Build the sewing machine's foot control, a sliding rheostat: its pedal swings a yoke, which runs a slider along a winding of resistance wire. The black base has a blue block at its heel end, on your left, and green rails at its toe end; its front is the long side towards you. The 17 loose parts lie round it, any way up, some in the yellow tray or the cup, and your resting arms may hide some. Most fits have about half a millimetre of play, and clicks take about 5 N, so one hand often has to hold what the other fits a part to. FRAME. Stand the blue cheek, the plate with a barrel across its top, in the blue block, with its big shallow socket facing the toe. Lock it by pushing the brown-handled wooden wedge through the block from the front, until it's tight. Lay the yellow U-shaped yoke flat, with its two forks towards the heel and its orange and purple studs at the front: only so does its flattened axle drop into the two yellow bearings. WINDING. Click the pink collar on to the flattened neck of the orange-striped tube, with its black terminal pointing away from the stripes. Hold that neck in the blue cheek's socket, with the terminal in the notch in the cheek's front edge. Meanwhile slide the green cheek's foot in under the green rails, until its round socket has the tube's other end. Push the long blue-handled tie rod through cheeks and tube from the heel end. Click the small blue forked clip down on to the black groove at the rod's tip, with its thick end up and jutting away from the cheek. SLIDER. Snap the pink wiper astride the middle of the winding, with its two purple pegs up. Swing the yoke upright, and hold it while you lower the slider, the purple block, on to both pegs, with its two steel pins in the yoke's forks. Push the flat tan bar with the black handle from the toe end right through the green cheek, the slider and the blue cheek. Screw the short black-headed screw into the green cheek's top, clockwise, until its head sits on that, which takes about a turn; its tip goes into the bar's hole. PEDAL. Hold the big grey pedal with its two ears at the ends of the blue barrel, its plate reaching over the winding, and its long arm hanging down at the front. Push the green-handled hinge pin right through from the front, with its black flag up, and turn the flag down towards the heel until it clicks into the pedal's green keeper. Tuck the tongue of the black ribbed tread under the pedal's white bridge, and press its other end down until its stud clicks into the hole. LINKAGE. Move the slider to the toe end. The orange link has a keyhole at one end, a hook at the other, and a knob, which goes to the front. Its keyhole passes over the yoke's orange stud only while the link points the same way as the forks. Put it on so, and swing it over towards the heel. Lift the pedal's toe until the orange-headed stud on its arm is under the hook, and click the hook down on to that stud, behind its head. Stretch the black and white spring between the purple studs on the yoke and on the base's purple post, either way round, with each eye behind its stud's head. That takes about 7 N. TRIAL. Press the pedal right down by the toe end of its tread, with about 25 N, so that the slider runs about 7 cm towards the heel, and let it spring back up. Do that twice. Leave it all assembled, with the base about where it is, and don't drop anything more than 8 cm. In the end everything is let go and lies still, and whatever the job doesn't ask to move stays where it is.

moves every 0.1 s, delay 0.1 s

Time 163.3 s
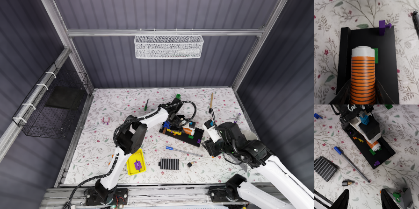C551 R562673326469580552586501550052 L545707362561579494461523411037

L484503506500499504490
L485503505500499504490
L486503504500499504490
L489502502500500504490
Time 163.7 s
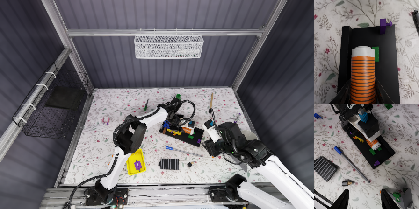C551 R562673326469580552586501550052 L544707362561579494462523411037

L491502500500500503490
L491502500500500503490
L491502500500500503490
L491502500500500503490
L491502500500500503490
L491502500
L492502501
L493501501
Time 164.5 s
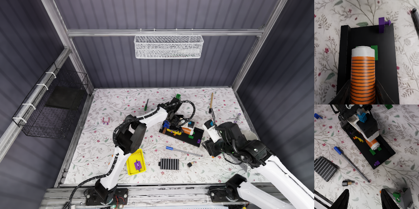C551 R562673326469580552586501550052 L543707362560580494461523411037

L496501501
L497501501
L497501501
L497501501
L498501501
L498500501
L498500501
L498500501
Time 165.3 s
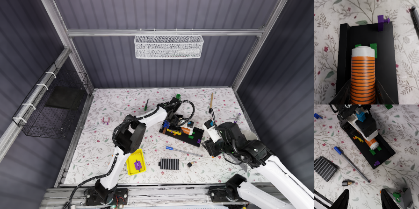C551 R562673326469580552586501550052 L542707362560580494460523411037

hold
hold
hold
R497498513503494505500
R494496526506487510500
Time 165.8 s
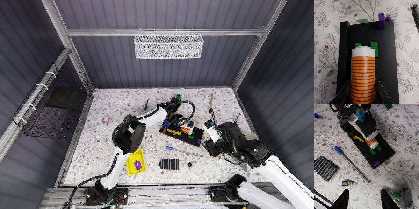C551 R562673327469580552586501551052 L542707363559580495460523411037

R490494535509482514500
R482495536511476515500
R484497537512477515500
R490497539513480515500
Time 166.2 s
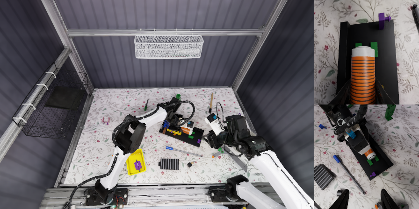C551 R563673337457573552581507558052 L542707363559580495460523411037

R498499541513485514500
R497496531512487511500
R497497532514488511500
R499498534515488511500
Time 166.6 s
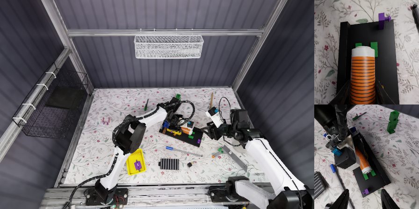C551 R564675350444564553574511566052 L542707363559580495460523411037

R502501538515489511500
R505502541517489511500
R504500541519489510500
R503497537519489509500
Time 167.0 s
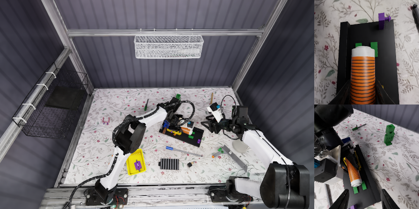C551 R567678362435553555569510572052 L542707363559580495460523411037

R499498537518490508500
R497498540518491508500
R497498543518491508500
R492497545515492507500
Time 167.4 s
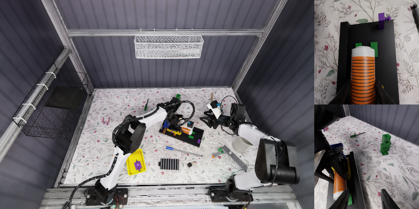C551 R567683374428541555563506577052 L542707363559580495460523411037

R488497544512493506500
R483498542509494505500
R485498529506495504500
R482502527503495504500
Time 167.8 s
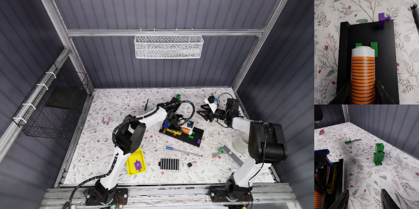C551 R565685388424534555559501581052 L542707363559580495460523411037

R481505529502495504500
R478509536501494504500
R482508526500495504500
R483508525499495504500
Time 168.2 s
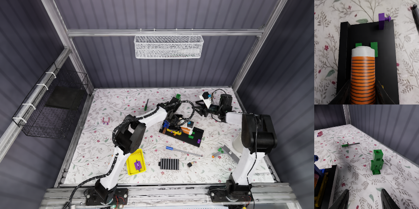C551 R559688398421531553556500583052 L542707363559580495460523411037

R481507527499495504500
R478509533500494504500
R482510524499495503500
R485510519499496503500
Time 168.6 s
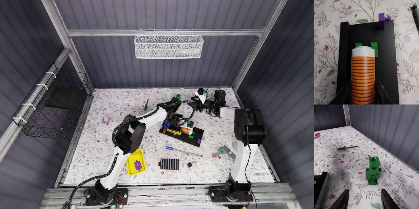C551 R553690408418529550552500585052 L542707363559580495460523411037

R488508516499496503500
R488507517500496503500
R488508514499496502500
R490508510498496502500
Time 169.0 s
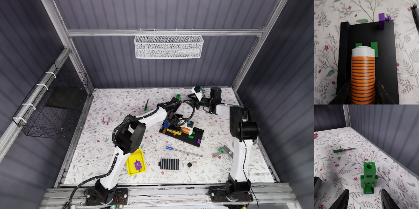C551 R550691414417527549550499586052 L542707363559580495460523411037

R491507508498497502500
R493509506497497502500
R493510505497497502500
R493511505497497502500
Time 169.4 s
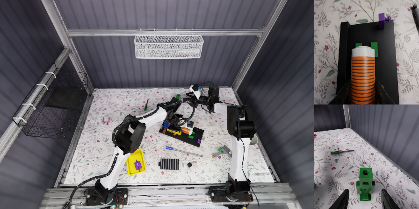C551 R548691418416526548549497587052 L542707363559580495461523411037

R493511505497497502500
R494510503496497502500
R496509500496498502500
R497509498496498501500
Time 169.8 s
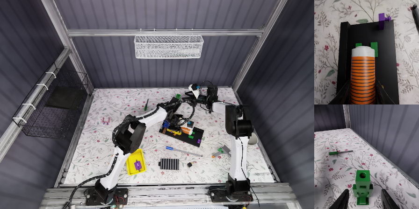C551 R547692420416525547548497588052 L542707363559580495461523411037

R497509497496498501500
R497509497496498501500
R497508498497498501500
R498507498497498501500
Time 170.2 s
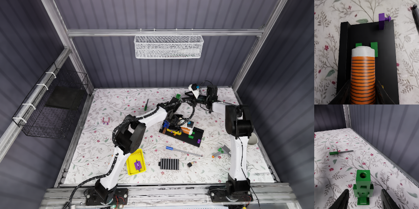C551 R546693420415526547548498588052 L542707363559580495461523411037

R499505498
R499502499
hold
hold
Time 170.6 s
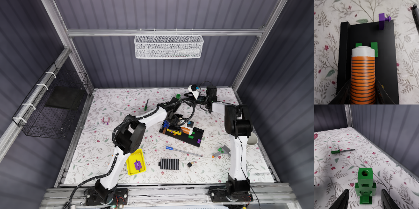C551 R546694419415526545546501589052 L542707363559580495461523411037

hold
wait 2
R493504505500501500500
R488505508
R484506511500502501500
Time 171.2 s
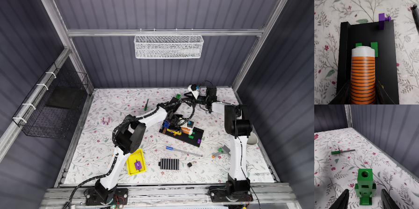C551 R545695420414526544546501589052 L542707363559580495461523411037

R486505511501503500500
R493501510502504500500
R496498510503504499500
R497497511503503499500
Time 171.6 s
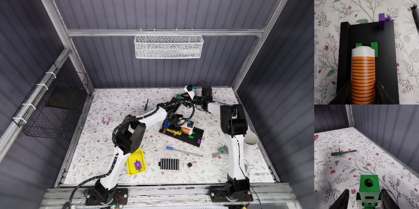C551 R540697421414526543545504589052 L542707363559580495461523411037

R496497511504503499500
R494500509503502499500
R493502507
R494501507502502499500
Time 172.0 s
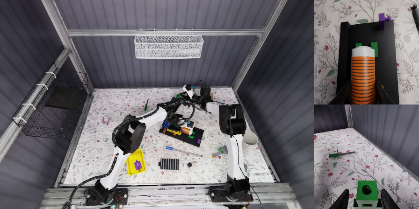C551 R538697423414526543545503589052 L542707363559580495461523411037

R498500507502502499500
R500498506502502499500
R502498506502503499500
R503499504502503499500
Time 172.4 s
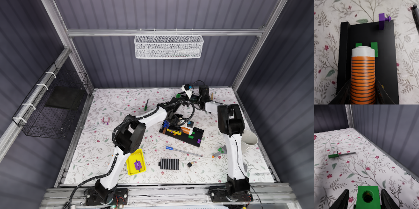C551 R536698423413526543545502589052 L542707363559580495461523411037

R503500504502503499500
R503500504502503499500
R502500503
R502500502
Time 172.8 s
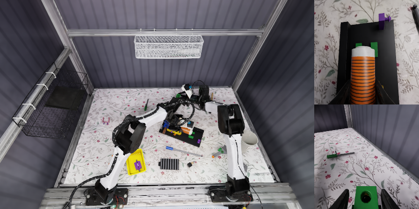C551 R536697424414526544546501589052 L542707363559580495461523411037

hold
hold
R500501499
R500502498
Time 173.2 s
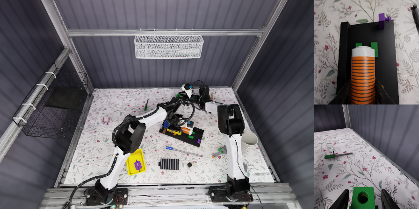C551 R537697425415525546547500588052 L542707363559580495461523411037

hold
hold
hold
R500498500
